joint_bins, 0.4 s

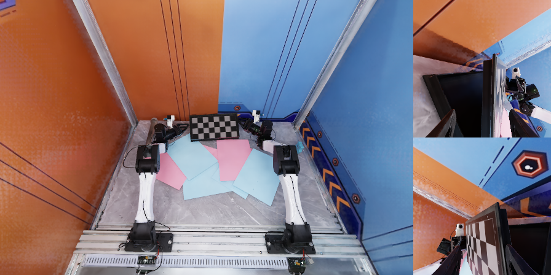R joints 3 157 115 47 -49 62, 664 -146 116, 62 78 6, 44 -29 -85, 50. L joints 3 158 111 49 58 -59, 643 197 75, 58 -82 0, -44 -31 84, 60. Camera -140 54 873, 65 1 -76, 1 -100 0

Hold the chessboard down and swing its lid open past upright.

127 129 129 128 127 128 137 128 128 128 128 128 128 165
